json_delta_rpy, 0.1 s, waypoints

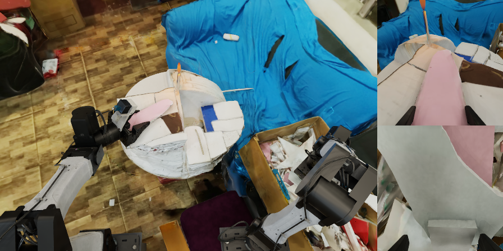R 217 -473 178, 2 -18 -98, -63 76 -15, 76. L 369 107 360, 59 -72 -37, -78 -62 -5, 52. Camera -10 -32 1044, 45 -1 -89, -5 -100 -1

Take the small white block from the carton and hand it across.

{"right": {"position": {"x": -5.2, "y": 3.7, "z": -14.0}, "rotation": {"roll": 1.2, "pitch": -0.1, "yaw": 0.4}}, "left": {"position": {"x": -0.5, "y": -0.5, "z": 0.9}, "rotation": {"roll": -0.1, "pitch": -0.3, "yaw": 0.3}, "grip": 0.13}}
